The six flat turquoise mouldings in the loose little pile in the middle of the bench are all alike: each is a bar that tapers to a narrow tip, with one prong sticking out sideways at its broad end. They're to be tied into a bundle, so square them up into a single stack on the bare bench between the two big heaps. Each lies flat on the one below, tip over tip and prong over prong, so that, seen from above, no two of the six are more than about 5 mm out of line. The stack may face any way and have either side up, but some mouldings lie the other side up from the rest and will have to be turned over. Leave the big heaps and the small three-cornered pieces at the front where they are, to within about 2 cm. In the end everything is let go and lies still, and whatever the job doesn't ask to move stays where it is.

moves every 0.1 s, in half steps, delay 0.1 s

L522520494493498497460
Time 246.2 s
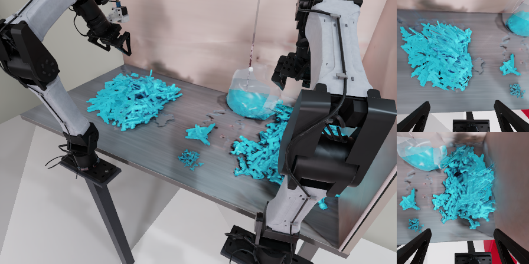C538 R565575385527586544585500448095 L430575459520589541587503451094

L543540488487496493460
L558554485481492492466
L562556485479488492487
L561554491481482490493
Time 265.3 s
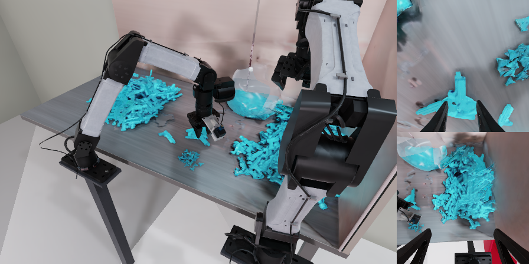C538 R565575385527586544585500448094 L504645427499600509414504450042

L499524518511496498500
L497526518508496500500
L493528515508498502500
L493528513508498502500
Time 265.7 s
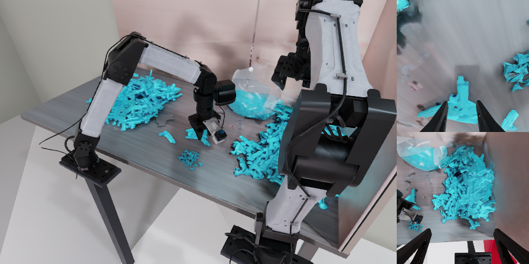C538 R565575385527586544585500448094 L505647427500599511414506449042

L493524513506498501500
L494518511
L496514511
L494510511
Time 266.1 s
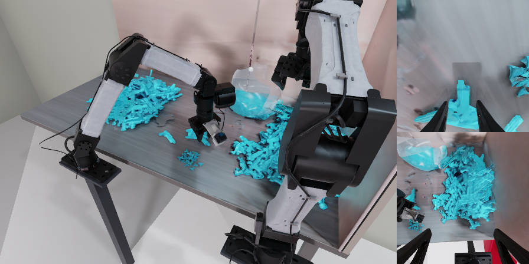C538 R565575385527586544585500448094 L505649428500599511414506449042

L492510511
L492510511
L492510511
L492508509
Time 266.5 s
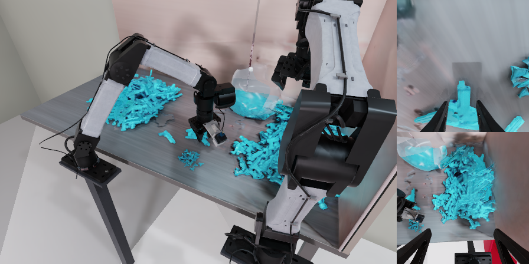C538 R565575385527586544585500448094 L505649428500599512414506449042

L494506509
L497502507
L499500506
hold
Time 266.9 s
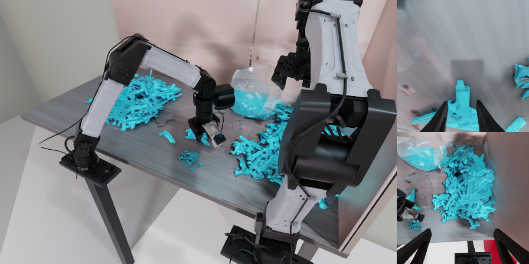C538 R565575385527586544585500448094 L504650429500599513414507449042

hold
hold
hold
L500500500500500500467
L500500500500500500467
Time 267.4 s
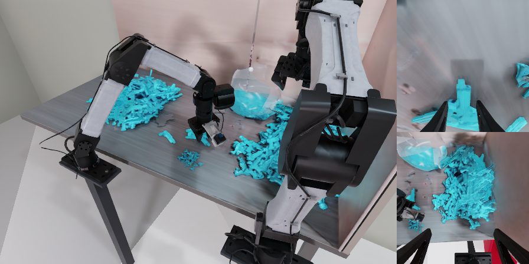C538 R565575385527586544585500448094 L504650429500599514415507449028

L500500500500500500481
L500500500500500500494
L500500500500500500494
L500500500500500500494
L500490500
L498482498
L496466499
L494454501
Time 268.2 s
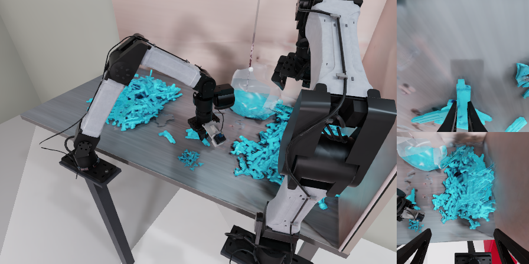C538 R565575385527586544585500448094 L504650429499599514414506449016

L491448502
L495446505501502496490
L480438510499504496490
L467432514499504496504
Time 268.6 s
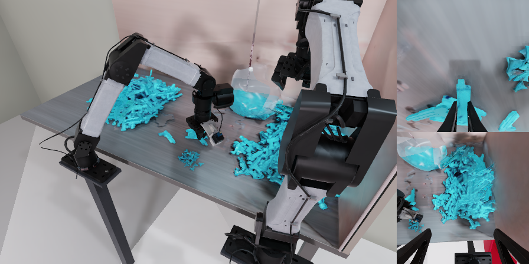C538 R565575385527586544585500448094 L501649429496599512415503448016

L443434520496506497500
L427446519494506499500
L426460512491508502490
L439478509492508500490
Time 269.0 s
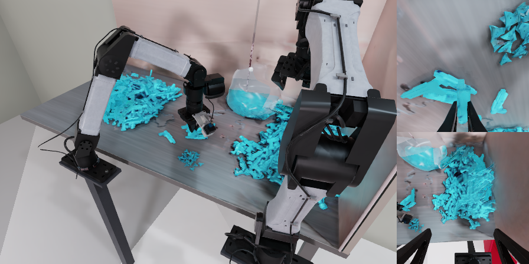C538 R565575385527586544585500448094 L491642434495599511415502447016

L455490502492508498504
L465496499494508497500
L480494500495508493500
L489488502498506491490
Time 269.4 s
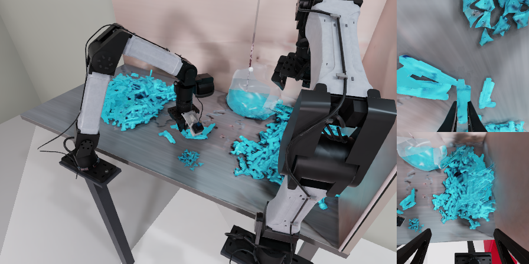C538 R565575385527586544585500448094 L482645435490599508415496448016

L495486503498506489490
L497484504500506490504
L496486501498506489500
L496484501498504491500
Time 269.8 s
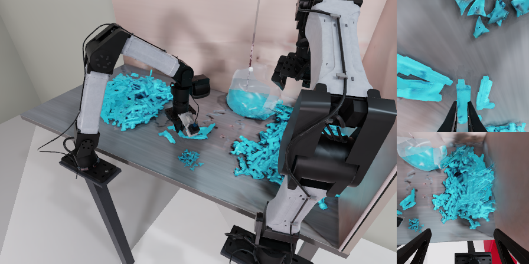C538 R565575385527586544585500448094 L480646436491599507414496448016

L496484501498504491490
L502482500500504490490
L505480497500504490504
L509478498500504490500
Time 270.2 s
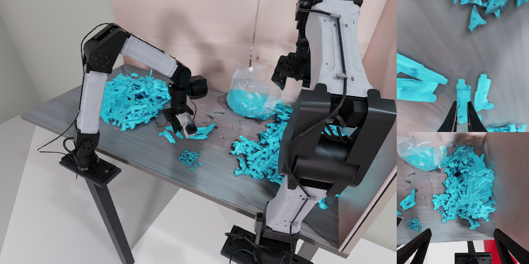C538 R565575385527586544585500448094 L478647437491599506414495448016

L511476498500504492500
L509478498500504492500
L509478498500504492490
L507478497500504492490
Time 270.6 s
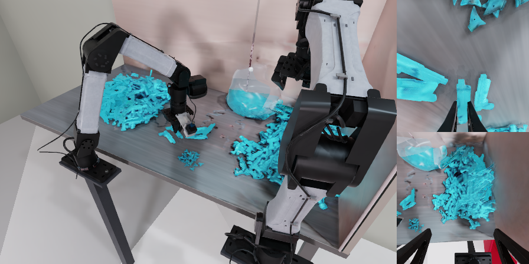C538 R565575385527586544585500448094 L479647437492599506414497449016

L505486497499502496504
L502494498
hold
L498502500500500502490
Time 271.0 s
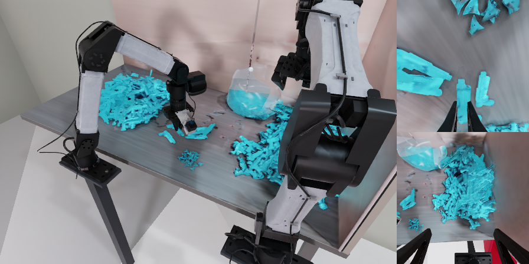C538 R565575385527586544585500448094 L480644436496600506413500450016

hold
L500502500500500502504
hold
hold
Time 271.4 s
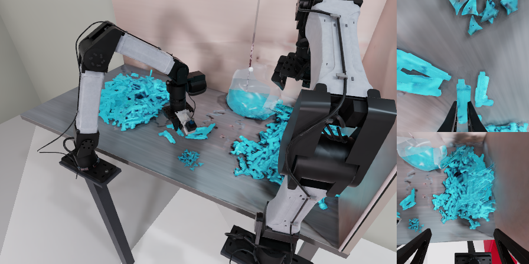C538 R565575385527586544585500448094 L479644436495600506413499450016

hold
L500504502500500500490
L500504500500500500504
L500504500
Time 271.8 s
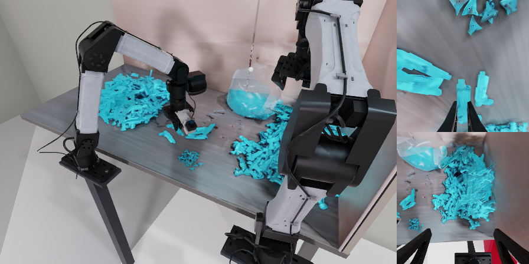C538 R565575385527586544585500448094 L479644436495600506413499450016

L481490494498498498500
L462478487497498495490
L452486483495498495490
L456492483496500491504
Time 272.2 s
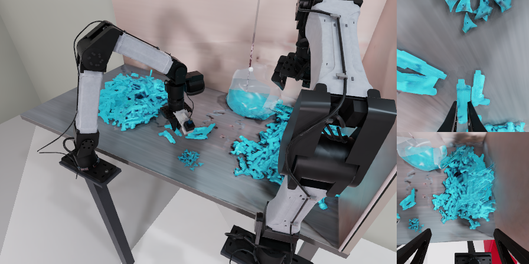C538 R565575385527586544585500448094 L476644436495600505414498449016

L474500487495500493500
L486512489497502493500
L497514493500502492490
L499510496502502492490
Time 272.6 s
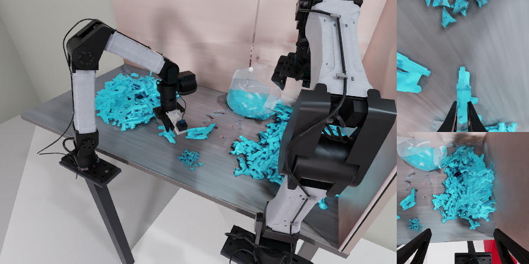C538 R565575385527586544585500448094 L471645434496600502414497449015

L502508498502500492504
L504508501502500492500
L502510500501500494500
L500514498
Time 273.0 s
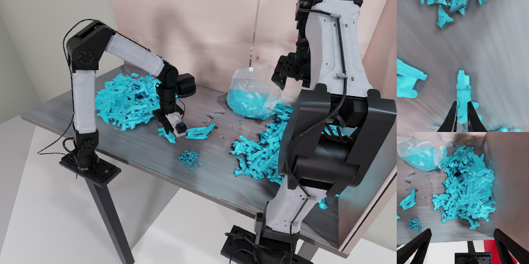C538 R565575385527586544585500448094 L471646434497600502414499449016

L500516498
L500518498
L499514496
L499512496
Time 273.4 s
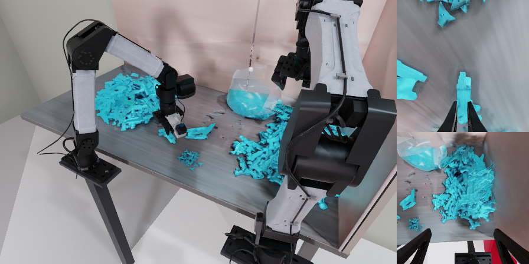C538 R565575385527586544585500448094 L471647434498600503414500449016

L497510495
L495510495
L495510495
L495510495
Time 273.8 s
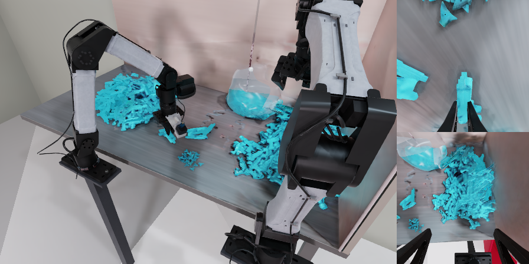C538 R565575385527586544585500448094 L472648434499600503414501449016

L497508495
L498504498
hold
hold
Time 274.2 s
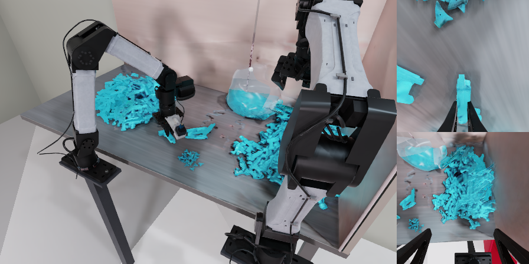C538 R565575385527586544585500448094 L471649433499600503414500449016

hold
hold
L500500500500500500528
L500500500500500500528
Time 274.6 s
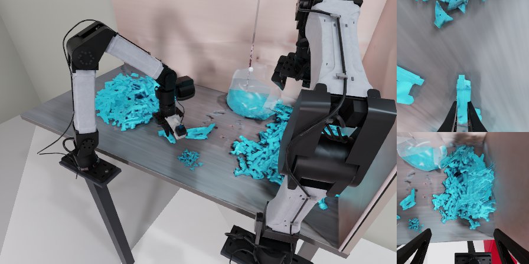C538 R565575385527586544585500448094 L471649433499600503414500449020

L500500500500500500518
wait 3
L500486500
L500474500
L502452500
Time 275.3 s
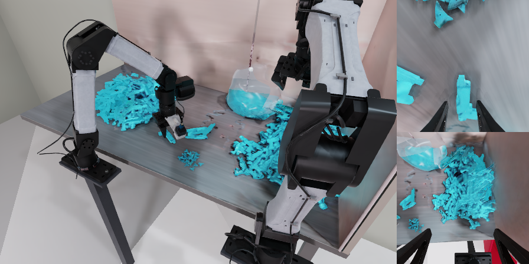C538 R565575385527586544585500448094 L471649433499600503414500449042

L506430503
L513432507503498496500
L515442505503496496500
L535464511500488498500
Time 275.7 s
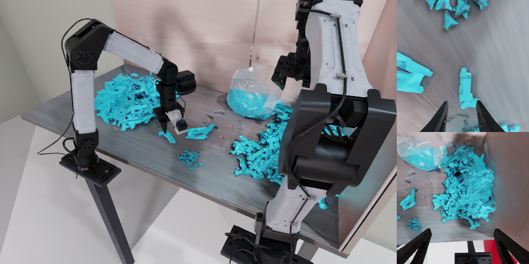C538 R565575385527586544585500448094 L472643434499600502414500449042

L559476520500482500500
L559486520500482500500
L535496507500440502500
L510496492498398502500
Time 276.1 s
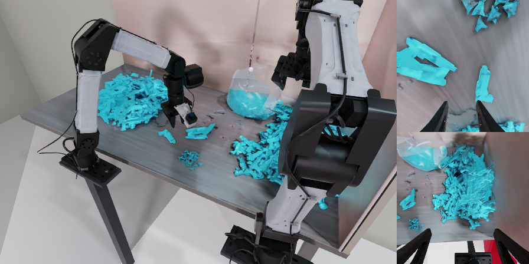C538 R565575385527586544585500448094 L480640438500600503418502442042

L504490491500362502500
L505490493500344500500
L507490495502336500500
L509490496502332498500
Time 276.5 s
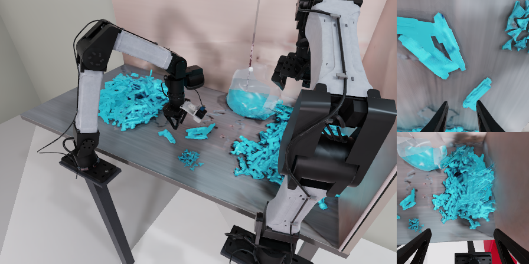C538 R565575385527586544585500448094 L479641438497600502465501406042

L509490498502330498500
L509490498504328499500
L535492509504366499500
L564494518504404501500
